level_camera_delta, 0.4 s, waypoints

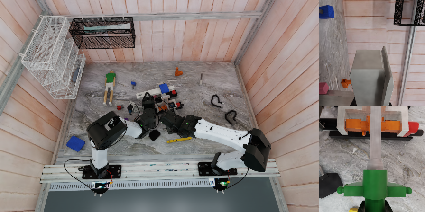R 67 837 367, -11 84 53, 96 -5 27, 20. L -76 816 529, -11 2 99, 0 -100 2, 24. Camera 966, -1 87 49, 100 1 0

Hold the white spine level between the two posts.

R497500503501500500480 L501499500501500499476
